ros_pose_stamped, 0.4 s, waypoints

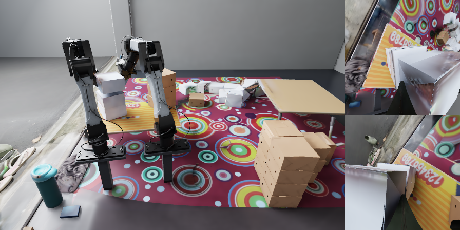R 420 59 387, 13 51 -85, 50 -77 -39, 0. L 365 188 394, 34 -33 -88, 32 -84 43, 0. Camera -765 -50 822, 86 -14 -50, -16 -99 0
right_pose: {position: {x: 0.4199, y: 0.0589, z: 0.3874}, orientation: {x: -0.932, y: -0.236, z: -0.132, w: 0.242}}
right_gripper: {position: 0.0000}
left_pose: {position: {x: 0.3651, y: 0.1878, z: 0.3939}, orientation: {x: 0.951, y: 0.195, z: 0.136, w: 0.199}}
left_gripper: {position: 0.0000}

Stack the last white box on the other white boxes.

right_pose: {position: {x: 0.4162, y: 0.0894, z: 0.3832}, orientation: {x: -0.918, y: -0.250, z: -0.133, w: 0.277}}
left_pose: {position: {x: 0.3784, y: 0.1747, z: 0.3817}, orientation: {x: 0.943, y: 0.167, z: 0.138, w: 0.251}}
